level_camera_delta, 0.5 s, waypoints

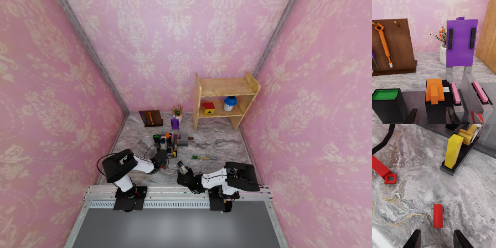R -33 849 248, -46 61 65, 81 -1 58, 37. L -153 765 437, -1 14 99, 100 2 0, 32. Camera 898, 0 79 62, 100 0 0

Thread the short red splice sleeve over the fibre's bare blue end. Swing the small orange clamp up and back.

R500494505502502504499 L503494506502500497501
